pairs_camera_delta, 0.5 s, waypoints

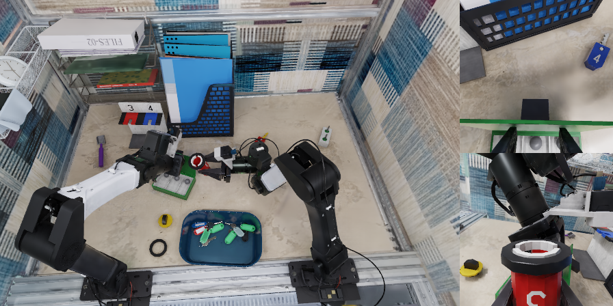R -89 40 877, -100 1 -6, -3 -91 41, 40. L -182 24 935, 22 -8 97, 95 26 -19, 41. Camera 889, 0 -56 -83

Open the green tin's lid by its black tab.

R: grip=-40 | L: position x=+2 y=-17 z=-5 rotation rx=+3.6 ry=+0.6 rz=-0.3 grip=+1
